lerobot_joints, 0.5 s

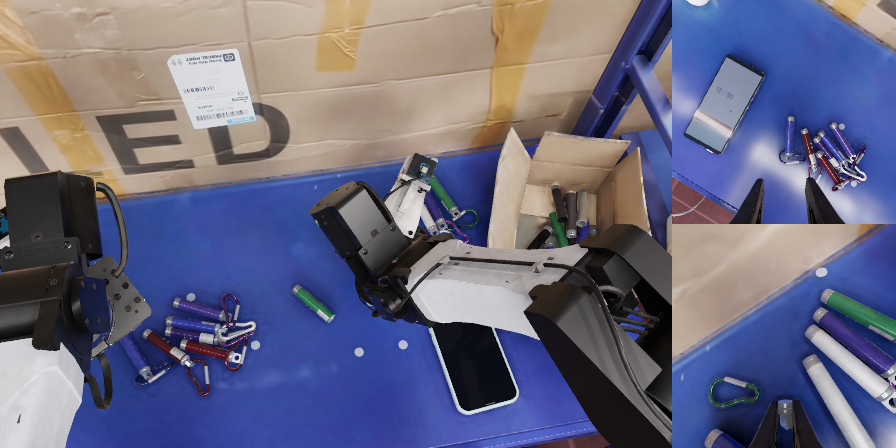R joints 31 115 62 -1 33 57, 435 -76 15, 70 -22 -68, -50 -83 -25, 12. L joints -1 80 67 -57 -12 -29, 312 259 156, 35 21 -91, 50 -87 -1, 32. Camera 56 65 748, 47 -9 -88, -20 -98 0
{"right_j1.pos": 31.0, "right_j2.pos": 115.5, "right_j3.pos": 61.9, "right_j4.pos": -1.0, "right_j5.pos": 33.3, "right_j6.pos": 57.1, "right_grip.pos": 13, "left_j1.pos": -1.3, "left_j2.pos": 79.9, "left_j3.pos": 67.1, "left_j4.pos": -56.7, "left_j5.pos": -12.4, "left_j6.pos": -29.1, "left_grip.pos": 34}

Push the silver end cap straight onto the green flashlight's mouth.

{"right_j1.pos": 31.0, "right_j2.pos": 114.8, "right_j3.pos": 61.8, "right_j4.pos": -0.8, "right_j5.pos": 33.2, "right_j6.pos": 57.1, "right_grip.pos": 8, "left_j1.pos": -1.3, "left_j2.pos": 79.9, "left_j3.pos": 67.1, "left_j4.pos": -56.7, "left_j5.pos": -12.4, "left_j6.pos": -29.1, "left_grip.pos": 34}
